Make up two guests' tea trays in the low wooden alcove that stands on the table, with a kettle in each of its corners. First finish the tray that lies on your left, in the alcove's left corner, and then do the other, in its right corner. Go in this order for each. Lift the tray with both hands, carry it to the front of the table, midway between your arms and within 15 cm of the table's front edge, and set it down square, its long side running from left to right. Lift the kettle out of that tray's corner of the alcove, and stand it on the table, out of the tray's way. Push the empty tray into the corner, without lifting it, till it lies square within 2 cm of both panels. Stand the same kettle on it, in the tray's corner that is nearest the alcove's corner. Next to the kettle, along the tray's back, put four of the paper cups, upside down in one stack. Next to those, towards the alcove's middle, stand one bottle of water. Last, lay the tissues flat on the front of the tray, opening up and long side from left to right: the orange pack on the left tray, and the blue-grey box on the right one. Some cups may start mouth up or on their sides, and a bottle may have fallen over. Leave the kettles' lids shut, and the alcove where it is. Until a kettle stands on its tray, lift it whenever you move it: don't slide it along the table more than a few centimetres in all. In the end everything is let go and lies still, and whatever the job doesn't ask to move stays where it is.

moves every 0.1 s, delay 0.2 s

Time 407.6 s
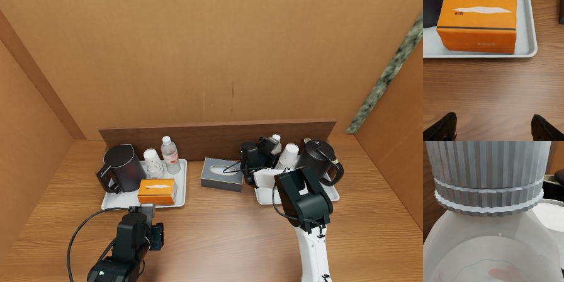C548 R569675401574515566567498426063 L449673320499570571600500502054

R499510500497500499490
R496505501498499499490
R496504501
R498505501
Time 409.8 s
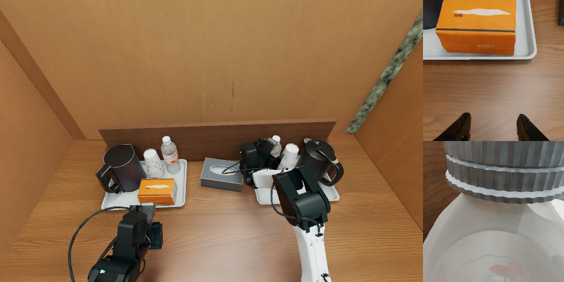C548 R567677400574515566567496426087 L450674321499570571600500501024

R483480473504495504500 L510492538504504510500
R487480477503490505500 L509493539504505511500
R489482480501485505500 L505497540504506510500
R485485483499481505500 L503499540503507509500
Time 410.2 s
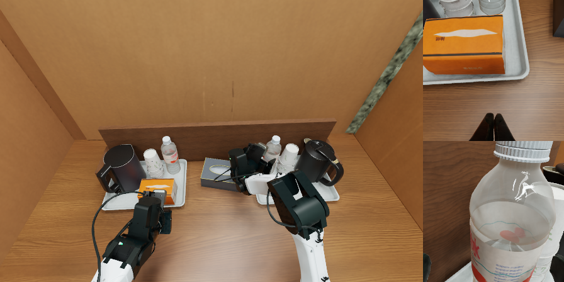C548 R557675393570516569571494430088 L455674333499569572600506496000

R481489483497478504500 L504499540502508508500
R479491483496476504500 L505499541502510506500
R479493482496475504460 L507498542502512505500
R479494481496475504460 L508498541501513503500
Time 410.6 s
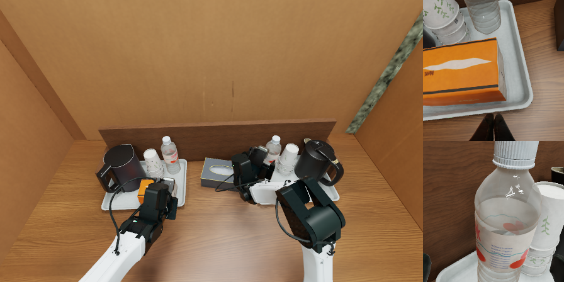C548 R553673388557521579581495442088 L457677346498568574598514490000

R483499481496475504460 L511499541500515502500
R486504480496476504460 L512499542501516501500
R490510480495476503464 L515502541501517499500
R492513480495476503484 L518505539500518498500
